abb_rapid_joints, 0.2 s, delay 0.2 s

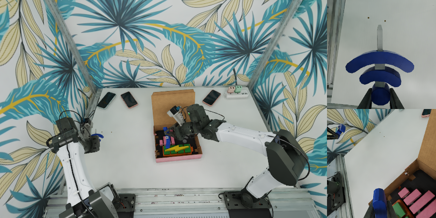R joints 41 91 58 -4 -31 11, 275 48 175, 17 85 -51, 76 -44 -48, 13. L joints 32 59 55 -64 13 21, 212 390 175, 42 1 -91, 13 -99 5, 23. Camera -128 65 859, 62 0 -78, -2 -100 -2
T_ROB_R: MoveAbsJ [41.3,90.8,58.1,-3.6,-30.8,11.2], vmax, fine, tool0;
T_ROB_R: g_MoveTo 13.4;
T_ROB_L: MoveAbsJ [31.7,59.0,55.4,-63.8,13.0,21.2], vmax, fine, tool0;
T_ROB_L: g_MoveTo 23.1;

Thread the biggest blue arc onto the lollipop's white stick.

T_ROB_R: MoveAbsJ [22.0,74.7,39.7,30.7,-51.0,-12.6], vmax, fine, tool0;
T_ROB_R: g_MoveTo 0.0;
T_ROB_L: MoveAbsJ [14.3,56.7,54.5,-69.0,40.3,11.0], vmax, fine, tool0;
T_ROB_L: g_MoveTo 16.5;
